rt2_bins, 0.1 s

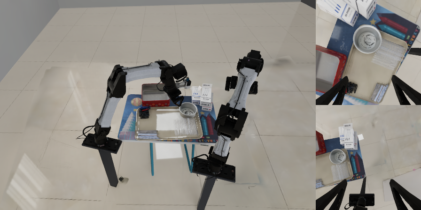R 275 -356 311, 49 -2 -87, 0 -100 2, 95. L 291 -42 164, 19 -24 -95, -78 -63 1, 94. Camera -599 -182 953, 71 19 -68, 26 -96 0

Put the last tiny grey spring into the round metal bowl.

0 128 128 128 128 128 128 0 128 128 128 128 128 128 0
